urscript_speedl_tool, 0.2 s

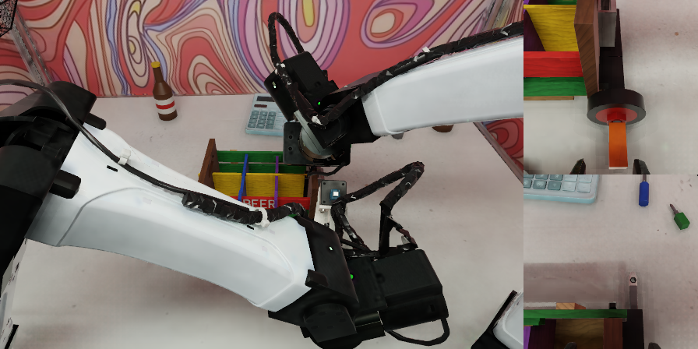R 80 384 479, 5 71 70, 100 0 -7, 39. L 82 426 305, 10 52 85, 99 -2 -11, 29. Camera 495, -2 68 74, 100 3 0

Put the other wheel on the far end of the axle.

speedl(in_tool([-0.001, 0.000, 0.001, 0.00, 0.00, 0.00]), a=5) # right
rq_move(147) # right
speedl(in_tool([-0.001, -0.048, -0.014, -0.15, -0.06, 0.15]), a=5) # left
rq_move(70) # left
